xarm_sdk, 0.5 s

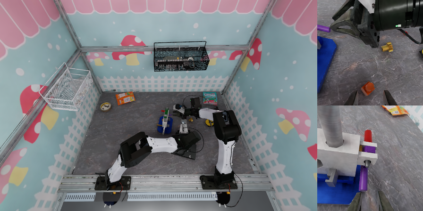R 452 -79 64, 25 84 -48, 96 -16 22, 23. L 298 -132 86, 83 -20 -52, -12 -97 20, 33. Camera -125 46 876, 63 -1 -78, -1 -100 0
right.set_servo_cartesian([452.1, -79.5, 64.1, 155.4, -58.2, 101.8])
right.set_gripper_position(206)
left.set_servo_cartesian([297.9, -131.7, 86.0, 159.3, -56.2, 10.7])
left.set_gripper_position(298)

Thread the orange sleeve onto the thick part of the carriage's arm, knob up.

right.set_servo_cartesian([452.0, -79.5, 63.1, 155.7, -58.2, 101.6])
right.set_gripper_position(208)
left.set_servo_cartesian([289.4, -132.6, 69.1, 174.1, -59.9, -4.3])
left.set_gripper_position(302)
